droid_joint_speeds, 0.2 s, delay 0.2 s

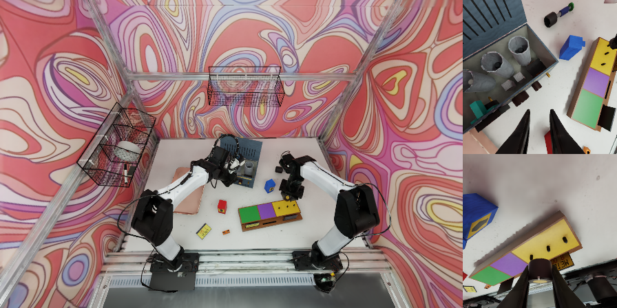R joints 19 96 70 -71 -3 44, 250 -210 92, -12 3 -99, -44 -90 3, 29. L joints -31 94 73 -35 16 17, 333 47 151, 30 -50 -81, -81 -59 6, 24. Camera -121 64 886, 64 -1 -77, -1 -100 0

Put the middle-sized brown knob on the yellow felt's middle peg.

[0.02, 0.05, -0.09, 0.11, 0.06, 0.04, 0.85, -0.04, -0.68, -0.62, -0.44, -0.25, -0.20, 0.50]
